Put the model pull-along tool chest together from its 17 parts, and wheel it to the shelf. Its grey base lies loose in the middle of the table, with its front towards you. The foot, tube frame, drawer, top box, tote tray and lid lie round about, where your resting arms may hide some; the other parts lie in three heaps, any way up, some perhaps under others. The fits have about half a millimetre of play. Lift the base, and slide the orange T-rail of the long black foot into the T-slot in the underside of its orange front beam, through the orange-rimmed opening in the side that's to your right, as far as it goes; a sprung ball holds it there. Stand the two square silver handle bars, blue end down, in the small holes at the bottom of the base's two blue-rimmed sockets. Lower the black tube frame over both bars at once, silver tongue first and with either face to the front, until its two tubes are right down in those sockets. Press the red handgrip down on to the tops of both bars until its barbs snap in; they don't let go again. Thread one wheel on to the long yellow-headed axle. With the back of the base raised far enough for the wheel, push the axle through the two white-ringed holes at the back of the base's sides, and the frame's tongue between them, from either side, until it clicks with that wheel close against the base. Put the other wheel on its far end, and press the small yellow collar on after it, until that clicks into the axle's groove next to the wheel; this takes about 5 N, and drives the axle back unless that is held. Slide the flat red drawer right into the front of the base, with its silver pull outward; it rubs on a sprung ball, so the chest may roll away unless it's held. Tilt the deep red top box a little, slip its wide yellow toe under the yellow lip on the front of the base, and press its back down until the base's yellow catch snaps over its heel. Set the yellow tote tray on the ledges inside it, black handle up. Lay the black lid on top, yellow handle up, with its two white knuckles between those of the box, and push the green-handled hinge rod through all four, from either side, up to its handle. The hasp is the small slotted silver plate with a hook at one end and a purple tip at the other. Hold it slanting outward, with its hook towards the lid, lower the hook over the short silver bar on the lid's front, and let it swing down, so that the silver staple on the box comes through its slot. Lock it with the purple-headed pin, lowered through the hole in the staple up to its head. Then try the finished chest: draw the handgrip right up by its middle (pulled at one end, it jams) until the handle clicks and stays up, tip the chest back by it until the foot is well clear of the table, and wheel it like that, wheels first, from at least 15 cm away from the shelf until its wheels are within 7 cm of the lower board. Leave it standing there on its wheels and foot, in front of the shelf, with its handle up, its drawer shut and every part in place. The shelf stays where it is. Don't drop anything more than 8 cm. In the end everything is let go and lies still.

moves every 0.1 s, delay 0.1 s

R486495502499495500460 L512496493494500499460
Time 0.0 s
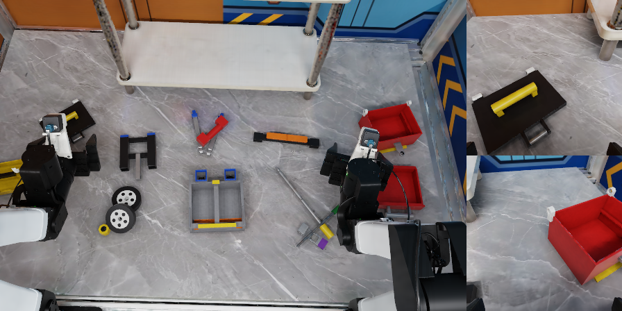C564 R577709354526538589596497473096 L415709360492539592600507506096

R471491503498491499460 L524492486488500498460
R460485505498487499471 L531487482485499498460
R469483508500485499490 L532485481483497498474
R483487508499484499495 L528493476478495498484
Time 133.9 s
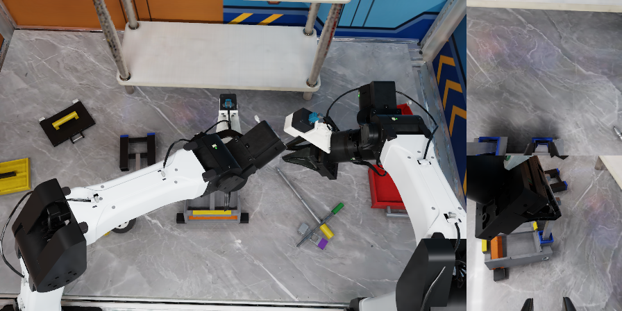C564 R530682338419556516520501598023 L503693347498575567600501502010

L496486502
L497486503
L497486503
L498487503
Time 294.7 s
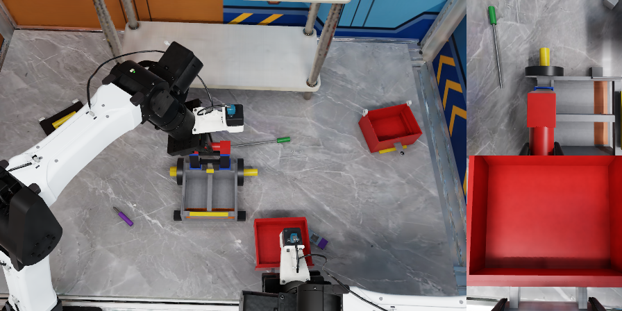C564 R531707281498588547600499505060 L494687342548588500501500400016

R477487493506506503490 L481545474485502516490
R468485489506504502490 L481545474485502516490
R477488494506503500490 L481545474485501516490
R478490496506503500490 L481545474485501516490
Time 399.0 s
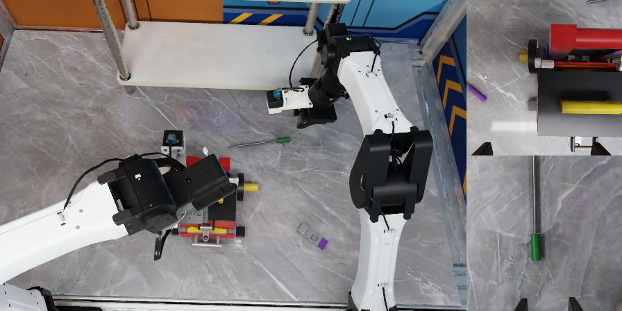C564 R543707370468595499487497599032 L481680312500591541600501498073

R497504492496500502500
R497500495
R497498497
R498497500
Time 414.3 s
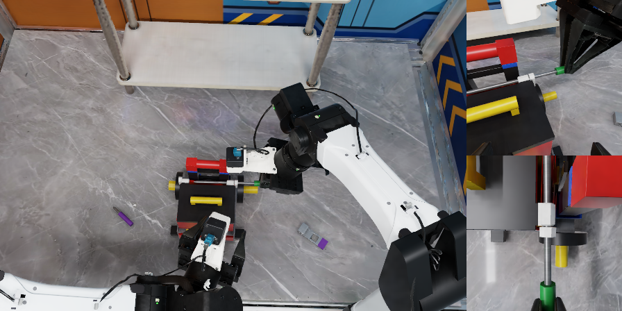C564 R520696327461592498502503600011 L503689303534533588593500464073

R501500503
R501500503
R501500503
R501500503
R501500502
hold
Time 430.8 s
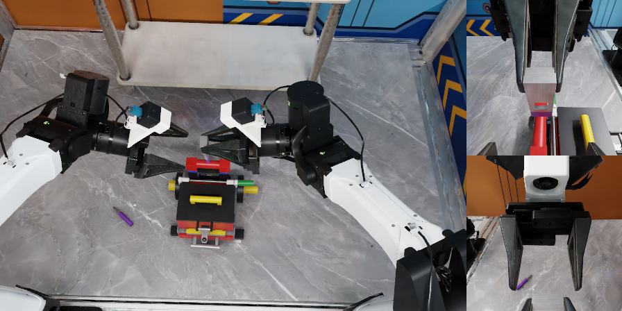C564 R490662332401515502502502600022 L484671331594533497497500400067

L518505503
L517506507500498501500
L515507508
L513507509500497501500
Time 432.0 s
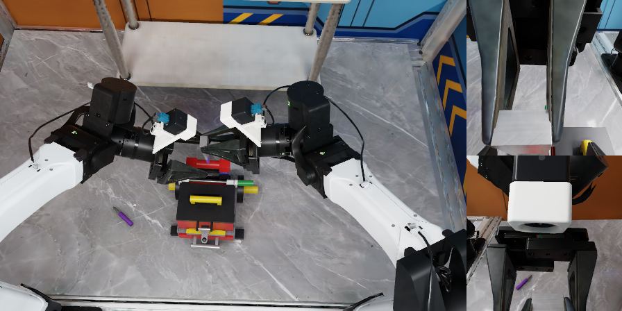C564 R490662332401515502502502600022 L494674330594533495496498400066

L502503507
L502503506
L502503506
L502502505
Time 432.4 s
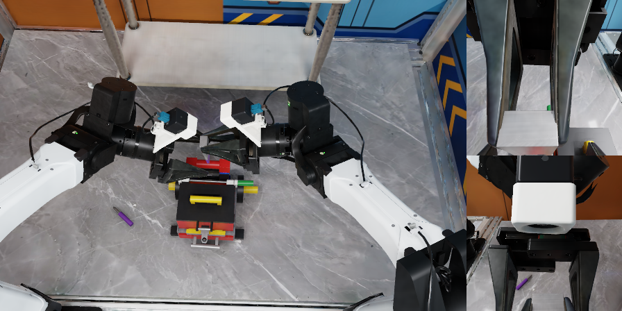C564 R490662332401515502502502600022 L494674331594533496497498400066

L502502503
L501500502
hold
hold
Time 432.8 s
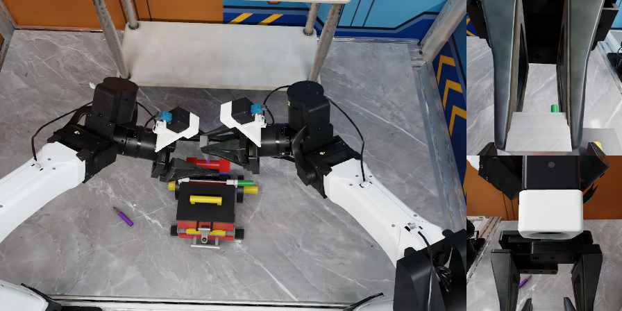C564 R490662332401515502502502600022 L495675332594533498498499400066

hold
L500499500499500500460
L500499500499500500460
L500499500500500500462
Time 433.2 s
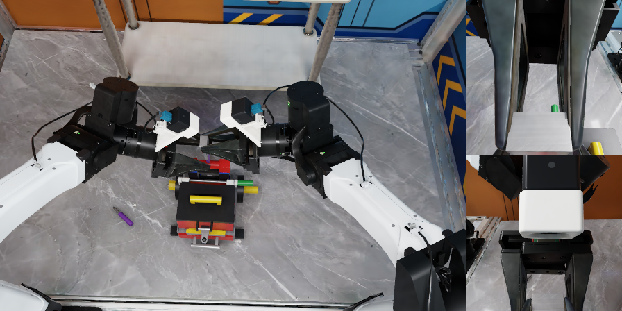C564 R490662333401515502502502600022 L495675332594533498498499400038

L500499500500501500482
L500499500500501500488
L500499500500500500488
L500499500500500500488
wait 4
R500500500500500500514
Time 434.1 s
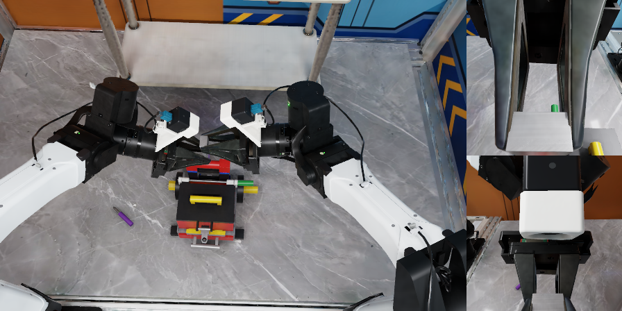C564 R490663333401515502502502600022 L495675332594533498498499400022

R500500500500500500514
R500500500500500500511
hold
L500498501
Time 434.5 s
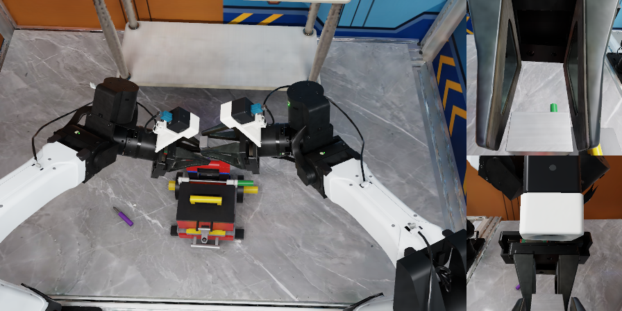C564 R490663333401515502502502600035 L495675332594534498498498400022

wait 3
R512499501 L496498501
R523498501 L491496501
R535500494500500499500 L488495500
R543502487501500499500 L487494498
R534502482 L488493496
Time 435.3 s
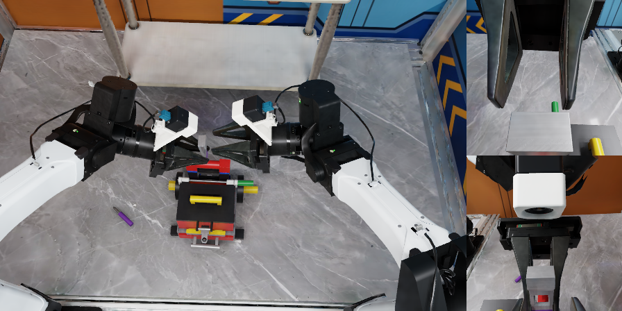C564 R497664334402517505505504600035 L493675332594535498499498400022

R524511475501499498500 L492492486498497500490
R516521470501500497500 L494490478497493502490
R515528466500501496500 L495491472495489504490
R515528469502503496500 L497496471494486506490
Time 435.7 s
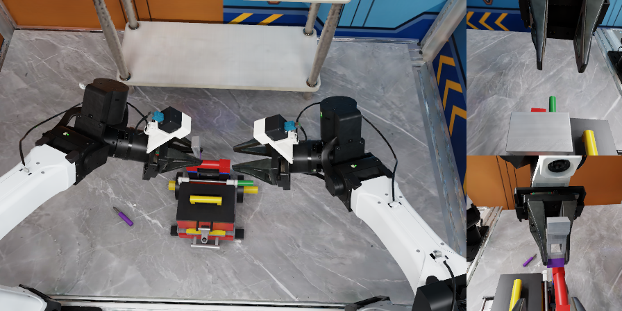C564 R505669326402519506507504600035 L491673329593536501503497400022

R515527473503504496500 L498503472492484507490
R515528474503505496500 L497507475491482508490
R515527475504505496500 L496508477490481508490
R514527476504506495500 L495507478490480508490
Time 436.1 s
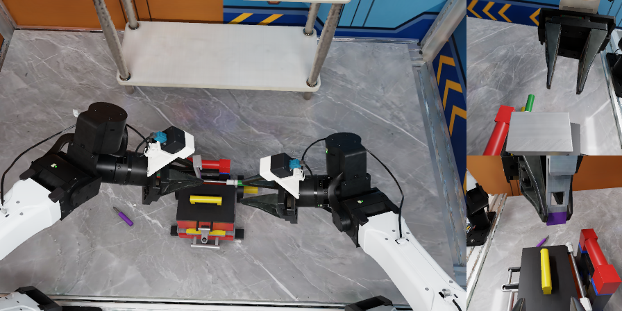C564 R509679314403524508510506599035 L492671319590542509514493401022

R514526477505506495500 L494509478490480508490
R514527477504506495500 L493511477489479509490
R514528477503506495500 L492512478489479509490
R514529476502505495500 L491513479490478509490
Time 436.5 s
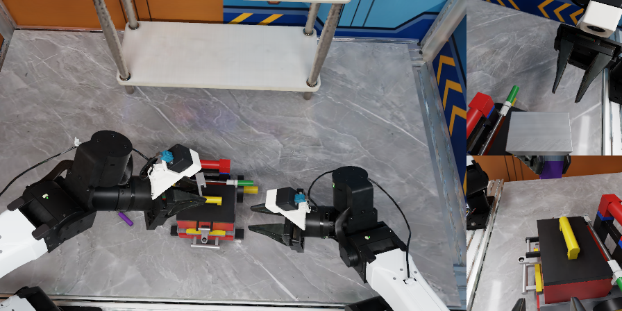C564 R513688305405529514515504599035 L493670309586548518527487405022

R510520485502504496500 L490514476489476511490
R505511493501502497500 L490514473488473512490
R502504500 L489515476488471513490
R501503501 L488511483489468512490
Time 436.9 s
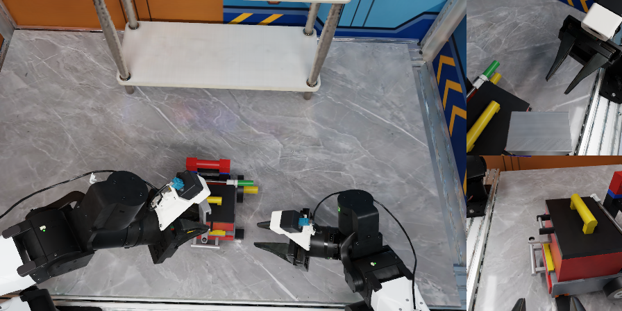C564 R516693300407531518519501598035 L494673297577560524542482411022

R501502500 L487509495491466511490
L488512501491466511490
L487516507491467512490
L487516508491468512490
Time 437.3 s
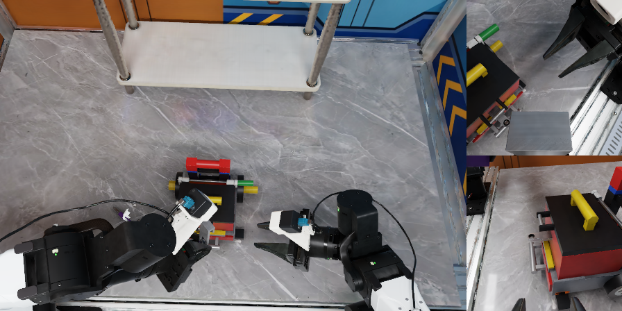C564 R516694300407532518519501598035 L494676290562571533563479425022

L487515509492469512490
L487515509492470511490
L487517511492471512490
L487518511492472512490
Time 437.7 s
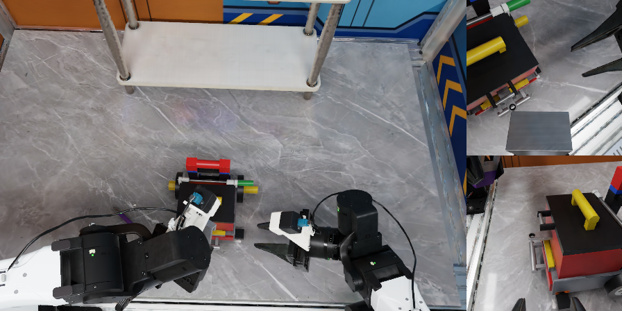C564 R516694300407532518519500598035 L494681290543582538582482446022

L487518511492473512490
L486518511493473513490
L486518511493473513490
L485518511493473514490
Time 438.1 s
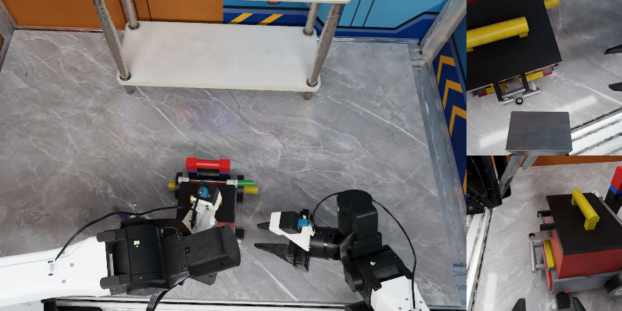C564 R516694300407532518519500598035 L495686292525590536594487468022

L484520511494475513490
L483520510495479512490
L483516507497484509490
L485513505498490507490
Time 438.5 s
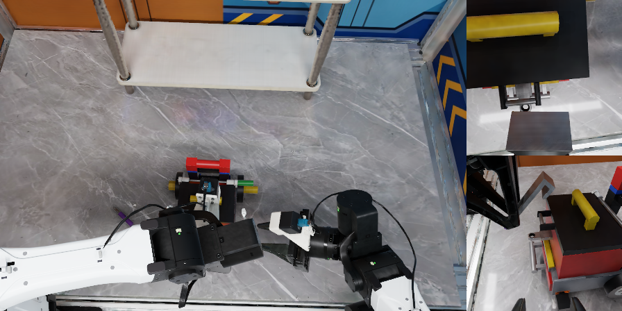C564 R516694300407532518519500598035 L495692294509594533599495488022

L487510503500494504490
L488511503500496504490
L488514503500497504490
L488516503500497504490
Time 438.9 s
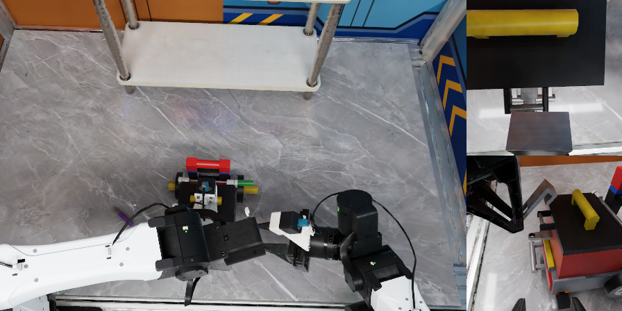C564 R516694300407532518519500598035 L494694294506594533600496493022

L489517503501497504490
L490515503501497504490
L490512503501497504490
L489510503501497504490
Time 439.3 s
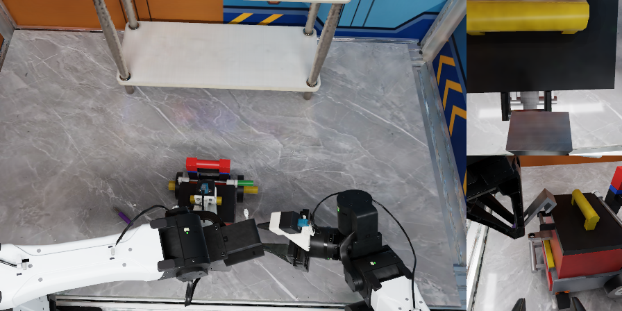C564 R516694300407532518519500598035 L494696295506594532600496493022

L488509503501498505490
L487509502501498505490
L489506503501498504490
L492503503501498503490
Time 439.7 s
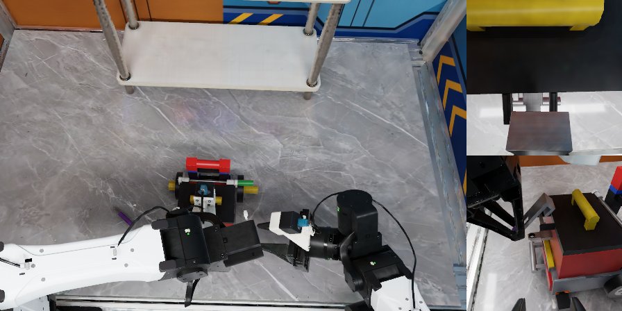C564 R516694300407532518519500598035 L493698294505595532600497494022

L495500503
L496500502
L497500501
L497500501
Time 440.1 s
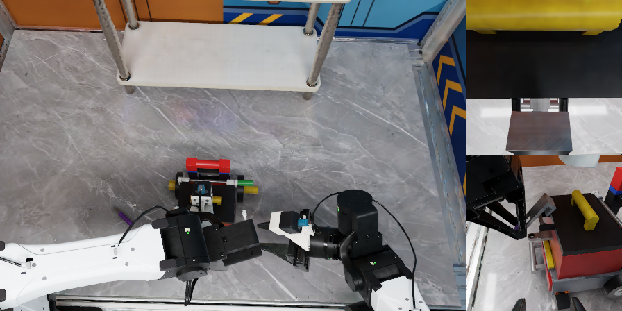C564 R516694300407532518519500598035 L492699295503594533600498496022

L498500500
hold
hold
hold
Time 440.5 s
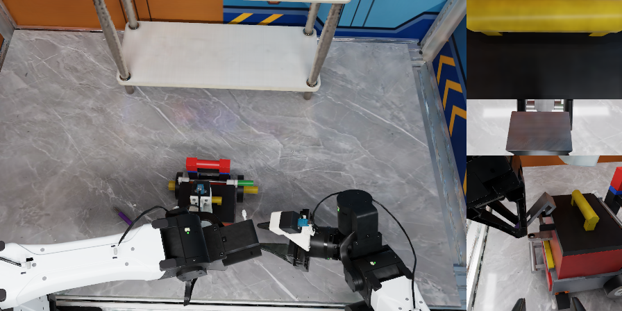C564 R516694300407532518519500598035 L492699295502594533600499496022

hold
L500503501
L500505503
L499507504
L501508505
L505505504
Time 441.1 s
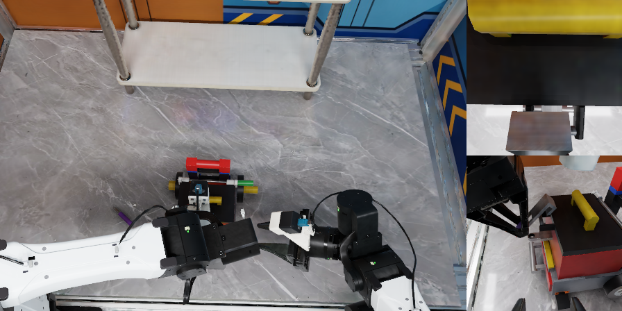C564 R516694300407532518519500598035 L490700296500594533600501497022

L508502503
L510500502
L511499502
L512498503
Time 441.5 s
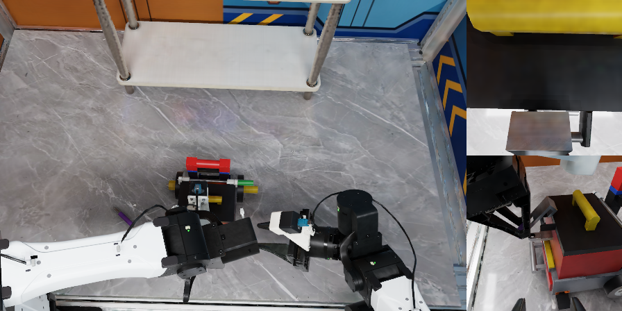C564 R516694300407532518519500598035 L490701296500594533600501497022

L513498503
L511498501
L509499499
L508501497500502498490
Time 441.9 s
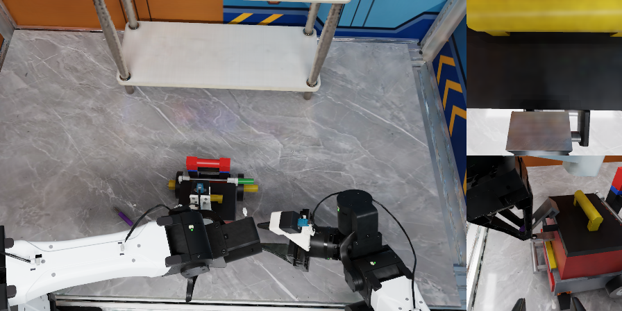C564 R516694300407532518519500598035 L490701297499594533600502497022

L508503495500502498490
L508505493500502498490
L507507492
L506509491
L506511489498501498490
L506511488497501497490
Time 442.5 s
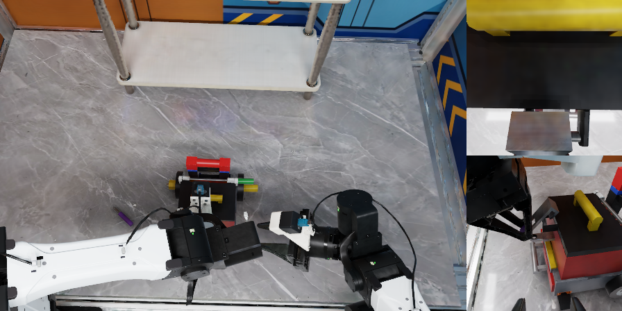C564 R516694300407532518519500598035 L491701297498593536600503497022

L506512486496502497490
L505514485495502497490
L505514485494502498490
L505513486493501498490
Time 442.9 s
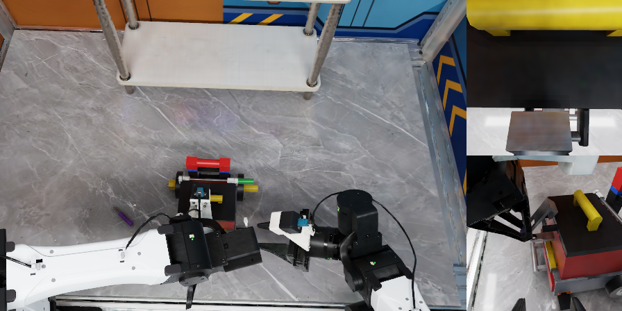C564 R516694300407532518519500598035 L491702297499592540600502497022

L505513486493501498490
L505513486493501498490
L504513485492502499490
L504513485492502499490
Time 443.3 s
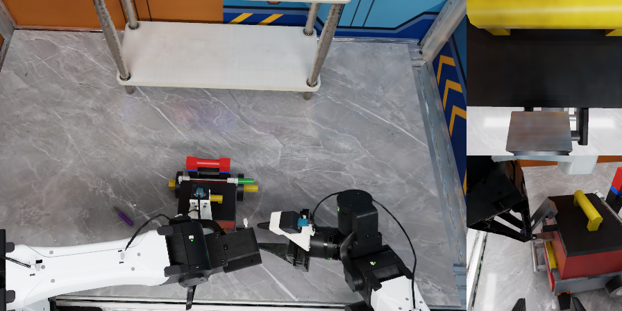C564 R516694300407532518519500598035 L491702297499592540600502497022

L505513485492502499490
L504513485492502499490
L504513485492502499490
L505510488492501499490
L505508491492501499490
L505505494492501499490
L507502495492501499490
L507499497492501499490
L507497499493501498490
L507493496494502498490
L507490494496502498490
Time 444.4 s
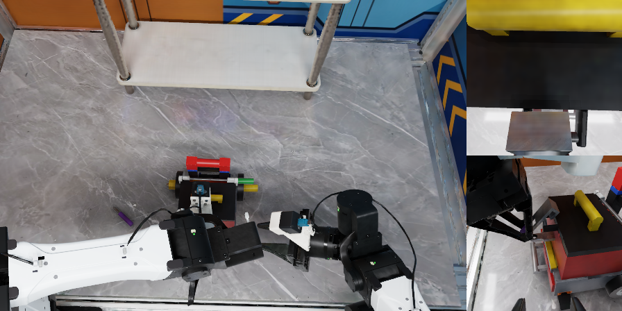C564 R516694300407532518519500598035 L491701297499593536600502498022

L507490494497502498490
L506492494497502498490
L506494494497502498490
L507495494497502497490
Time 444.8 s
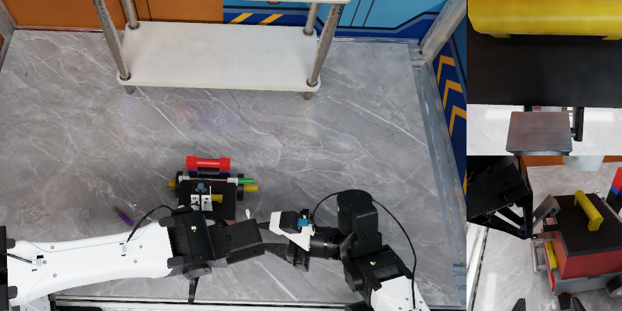C564 R516694300407532518519500598035 L491700297498594535600503499022

L508495495498502497490
L508495495498502497490
L507495496498502497490
L504497498
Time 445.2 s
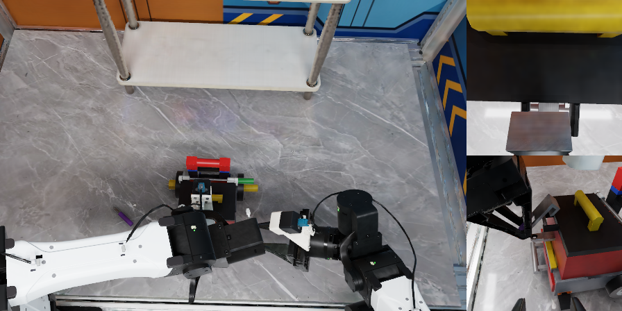C564 R516694300407532518519500598035 L492699297499594534600501498022

L502499499
hold
hold
hold
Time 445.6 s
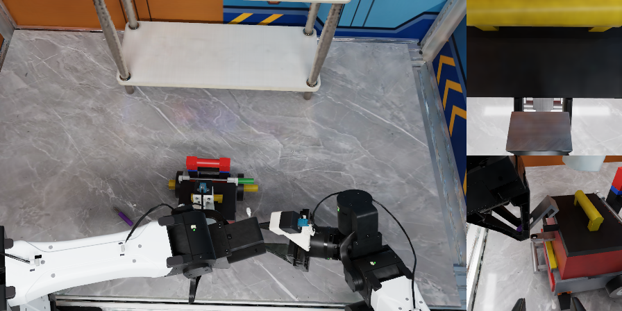C564 R516694300407532518519500598035 L492699296500595532600501497022

hold
L500500502
L500502503
L500503504
L501505504
L500506505
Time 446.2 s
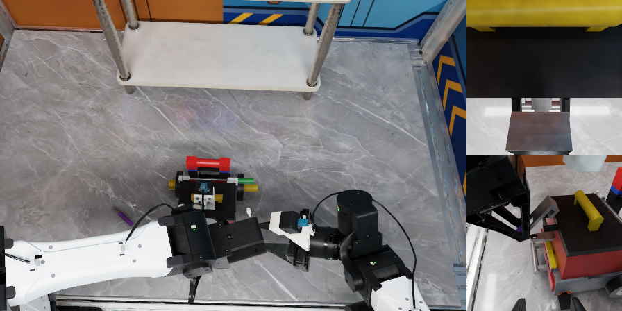C564 R516694300407532518519500598035 L493699296501595532600500496022

L499508506
L499508505
L500507504
L501507502
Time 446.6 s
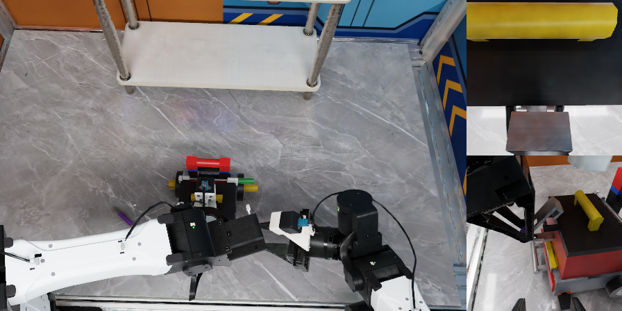C564 R516694300407532518519500598035 L494699297502594533600499496022

L502507502
L504506502
L505504502
L503503501
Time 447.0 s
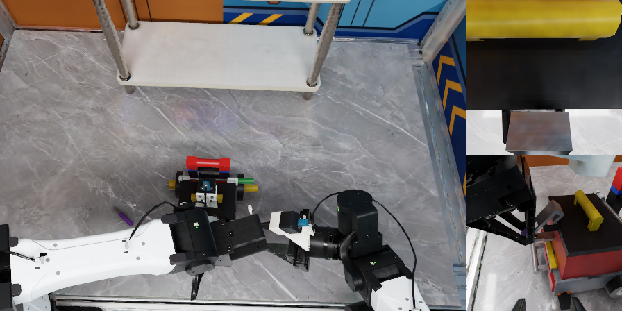C564 R516694300407532518519500598035 L494700297501595533600500496022

L500503499
L499506497
L498508496
L498510495
L497512494
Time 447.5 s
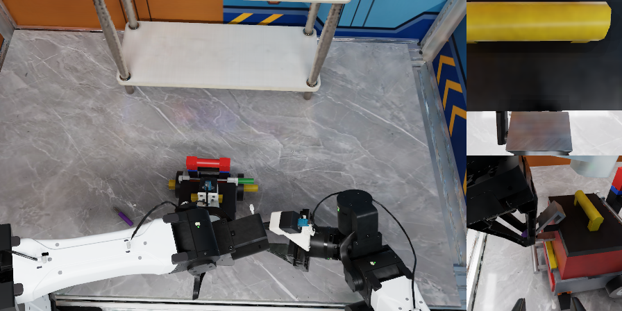C564 R516694300407532518519500598035 L494700297502595533600500496022

L497512492
L497512492
L497512492
L497513490
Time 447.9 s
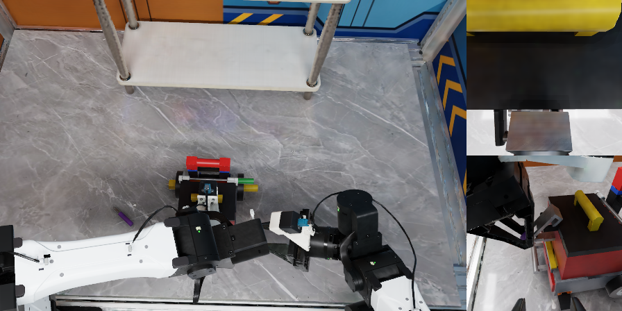C564 R516694300407532518519500598035 L494701297502594534600500496022

L496515488
L496515488497500501490
L495514489496500501490
L495514489495500502490
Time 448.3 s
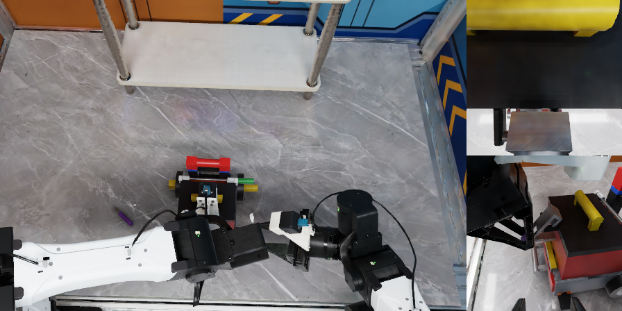C564 R516694300407532518519500598035 L495701297502593537600499497022

L495514489495500502490
L495514489495500502490
L495514489495500502490
L495514489495500503490
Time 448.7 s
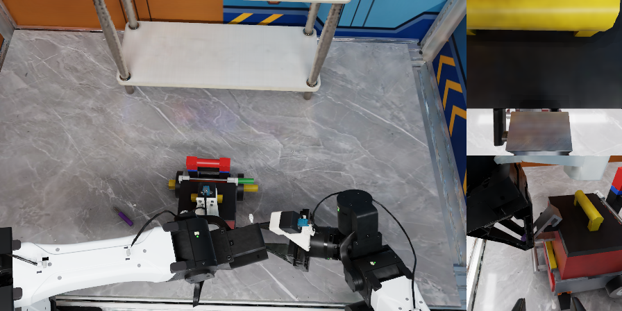C564 R516694300407532518519500598035 L495701297503593537600498497022

L495514489495500503490
L495514489495501503490
L494511492495501503490
L493508494495501503490
L493505496495501503490
L492502498495500503490
L492499499495501503490
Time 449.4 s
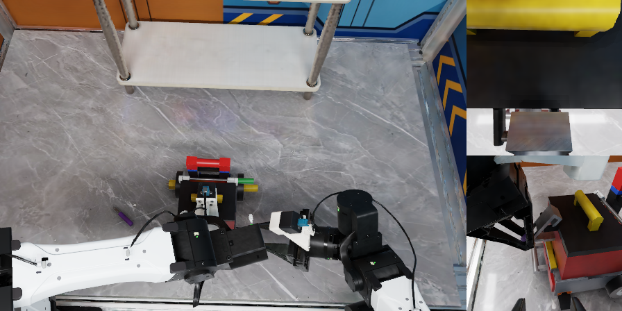C564 R516694300407532518519500598035 L495701297503593537600498497022

L492496500495501503490
L490492498495501503490
L489489495497501503490
L491490497
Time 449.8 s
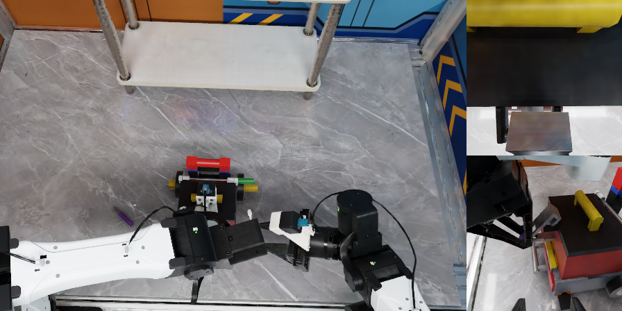C564 R516694300407532518519500598035 L494701296502594533600499496022

L493491499
L496491501
L498490503
L499490504
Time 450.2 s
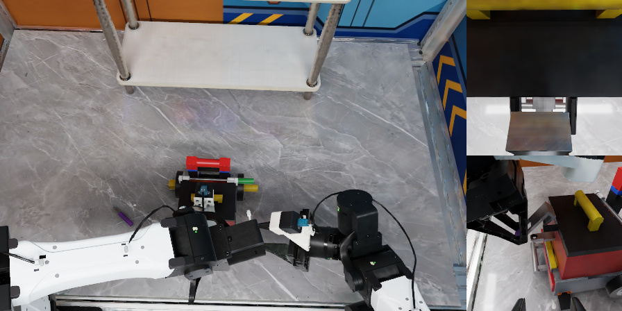C564 R516694300407532518519500598035 L492701295500595531600502496022

L499490504
L500490503
L500493503
L499496503
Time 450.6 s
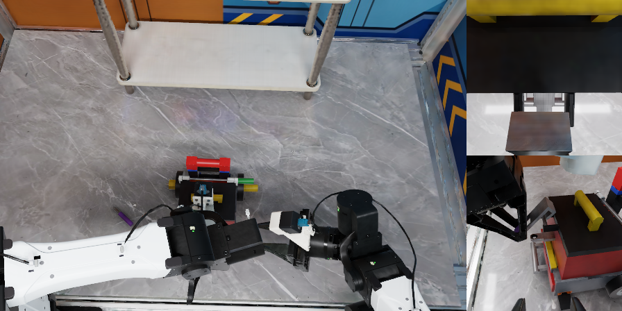C564 R516694300407532518519500598035 L492699295501595531600500496022

L499499503
L499500502
L499500503
L499500502
hold
